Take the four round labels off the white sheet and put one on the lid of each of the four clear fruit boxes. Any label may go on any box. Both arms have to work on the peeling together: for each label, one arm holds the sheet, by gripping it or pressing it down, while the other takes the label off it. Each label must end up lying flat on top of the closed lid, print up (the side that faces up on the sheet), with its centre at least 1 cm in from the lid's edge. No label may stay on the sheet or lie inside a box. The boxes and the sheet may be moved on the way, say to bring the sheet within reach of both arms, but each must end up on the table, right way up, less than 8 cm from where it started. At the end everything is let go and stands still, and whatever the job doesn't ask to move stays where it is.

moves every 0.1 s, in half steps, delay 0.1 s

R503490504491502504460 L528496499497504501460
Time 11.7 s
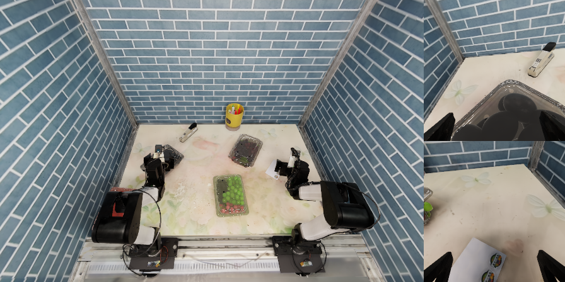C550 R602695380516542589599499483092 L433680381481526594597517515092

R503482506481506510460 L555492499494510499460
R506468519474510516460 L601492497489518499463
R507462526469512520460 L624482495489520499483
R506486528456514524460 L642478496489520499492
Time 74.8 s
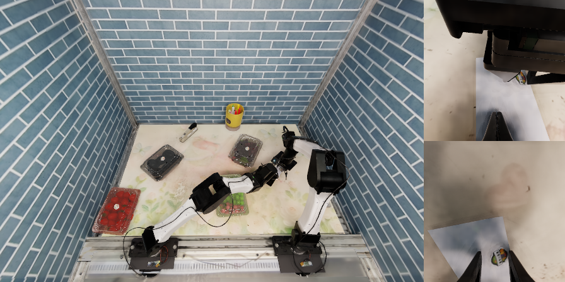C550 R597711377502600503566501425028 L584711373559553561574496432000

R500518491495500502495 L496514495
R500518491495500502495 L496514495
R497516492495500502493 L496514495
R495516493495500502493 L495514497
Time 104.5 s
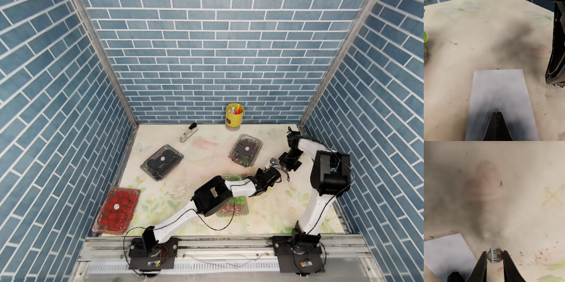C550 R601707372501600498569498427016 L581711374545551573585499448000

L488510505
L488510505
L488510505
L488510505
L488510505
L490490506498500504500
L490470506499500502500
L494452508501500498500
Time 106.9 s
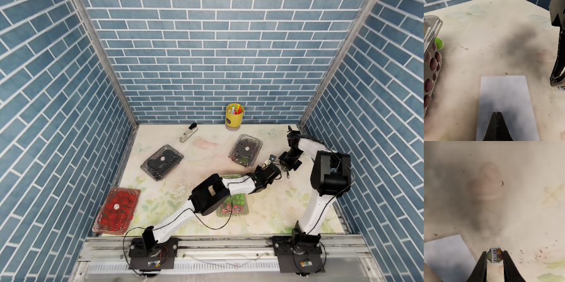C550 R600706372501600499569499427016 L578706376543552574586501449000

L510492498
L508496497
L505498498
hold
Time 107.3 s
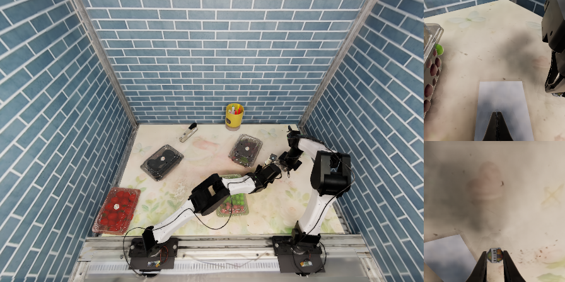C550 R600706372501600499569499427016 L579704376544550574586499449000

hold
L498506499
L498506499
L498506499
L498506499
L498506499
L498506499
L498506499
L493482496496500503500
L489458494495498502500
L474412493489498503500
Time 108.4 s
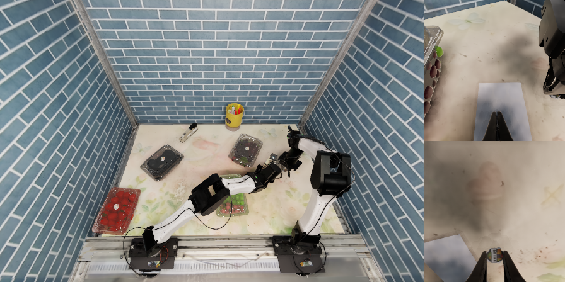C550 R600706372501600499569499427016 L579703376544551574586499449000

L464364495486496501500
L439342518484494501537
L411344544481492501537
R485478494 L376400577477490506521
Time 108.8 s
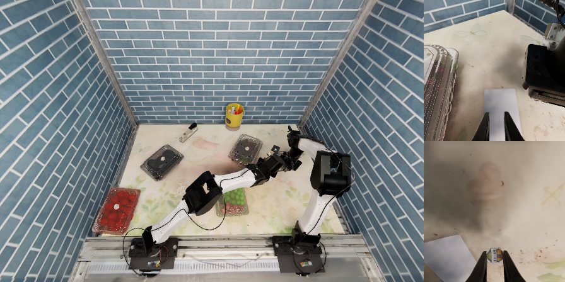C550 R600706372501600499569499427016 L576683376545554572586497449025

R471454491 L356458594473490513500
R434432470 L348508592468492517500
R402420451 L352526580468498517500
R375428423 L355522566470502514500
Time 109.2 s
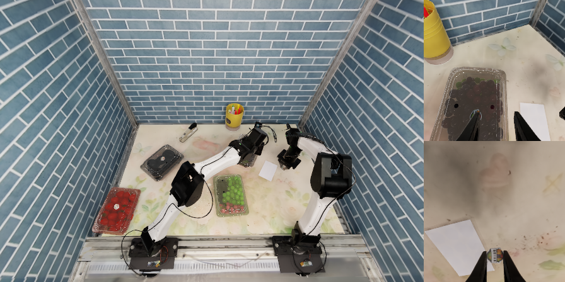C550 R595699372501600501570500428016 L554670394538560570590493457036

R368446403491502500500 L357508558474504511500
R368468390487504500500 L357504549476504508500
R371478389485508499500 L360510542476504508500
R372484392486510497500 L384518527478506507500
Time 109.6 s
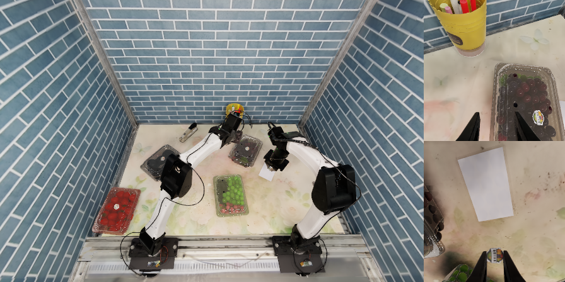C550 R571687361499600504574503432016 L529671408533569564592491462036

R371484396488510496500 L408522517481506506500
R372488399488512496500 L452514497486508504500
R374488404489514494500 L484508487491508504500
R377490415494514495500 L503504481494508503500
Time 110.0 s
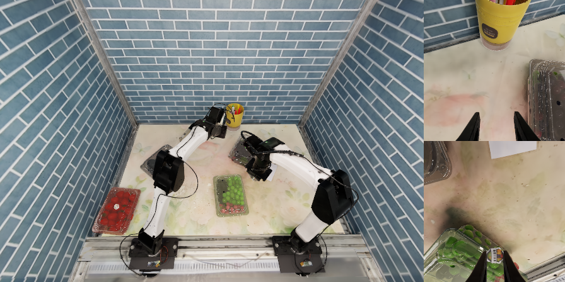C550 R547683345499600501576502435016 L513673414530574560593490465036

R380498423494514495500 L505500482495506502500
R407520436491514491500 L505498487497506501500
R430532448491516491500 L502498488
R461540466492514489500 L502496492
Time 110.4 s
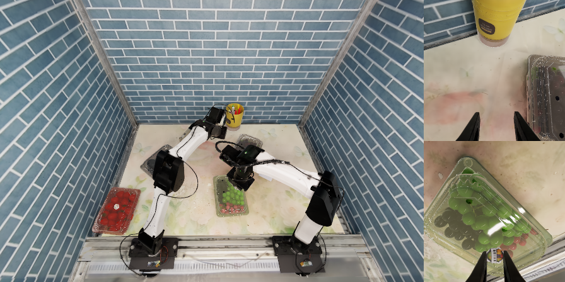C550 R526681333497600501576503435016 L513674413531576558592490463036

R475544478494512490500 L499498493
R488540489497508494500 L500502496
R494538495498506495500 L499506497
R501534494497504494500 L499508497
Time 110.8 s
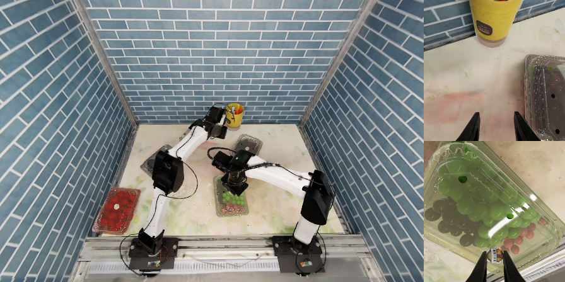C550 R521684330498600500573501431016 L513673412532575557592490461036

R506532492496502491500 L499506497
R507528490496500491500 L499506497
R509528491494500490500 L498504499
R510528489494500490500
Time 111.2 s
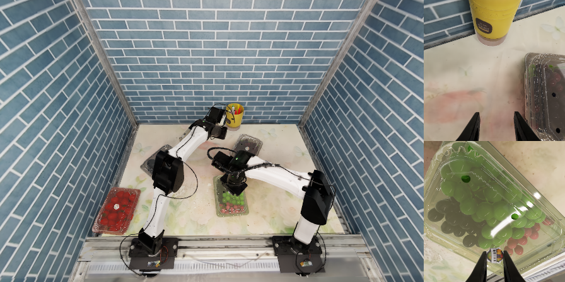C550 R521684331497600501572503430016 L513673411532576557592490461036

R510528489494500490500
R510526489496500491500
R505516494497500494500
R503506499
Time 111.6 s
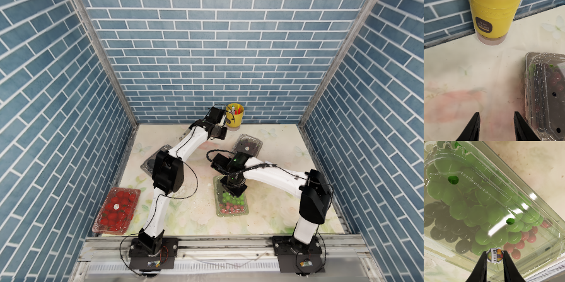C550 R522687329501600498572499430016 L513674411532576557592490461036

hold
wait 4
R502504501
R502508501
R502508501500500500521
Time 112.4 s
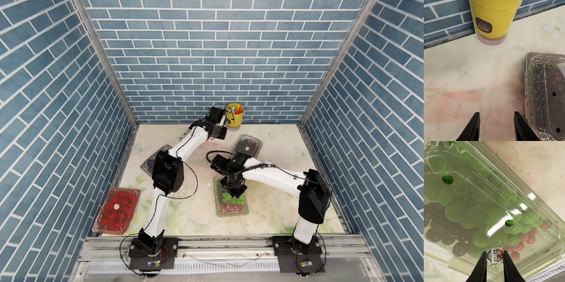C550 R522688329501600498572498430016 L513673411532576557592490461036

R502508501500500500520
R501508503500500500512
R499508502
R499508502
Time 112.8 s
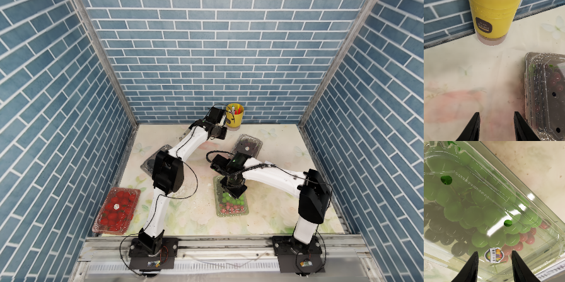C550 R522688329502600498572497430035 L513673411532576557592490461036

R499508502
R499484502
R499462502
R514442491
R527426478
R540422467
R544414464
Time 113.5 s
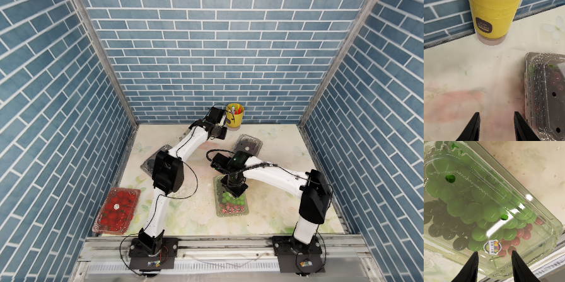C550 R523684328502600497572497430035 L513673411532576557592490461036

R532428474
R519450481
R511466488
R507472490
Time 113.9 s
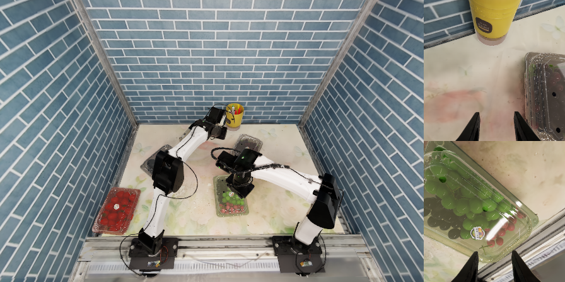C550 R527678325502600497571497430035 L513673411532576557592490461036

R505472491
R504472493
R503474495
R502480496
